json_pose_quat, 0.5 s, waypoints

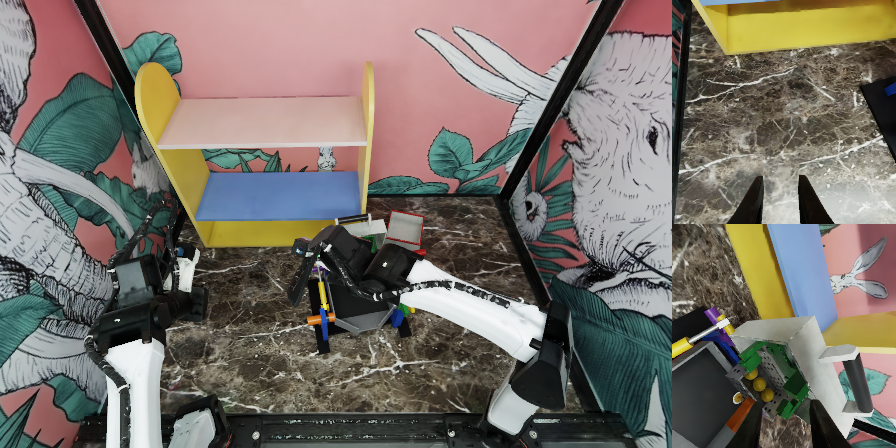R 317 21 270, 78 14 -61, 62 -32 71, 32. L 237 336 223, 64 -6 -77, -10 -99 0, 24. Camera -112 36 878, 64 0 -77, -1 -100 0
{"right": {"position": [0.317, 0.021, 0.270], "rotation": [0.202, 0.712, 0.548, 0.389], "gripper": 0.032}, "left": {"position": [0.237, 0.336, 0.223], "rotation": [0.015, 0.939, -0.048, 0.341], "gripper": 0.024}}

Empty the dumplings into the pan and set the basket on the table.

{"right": {"position": [0.295, 0.019, 0.264], "rotation": [0.109, 0.774, 0.344, 0.520], "gripper": 0.033}, "left": {"position": [0.237, 0.335, 0.223], "rotation": [0.020, 0.940, -0.053, 0.336]}}
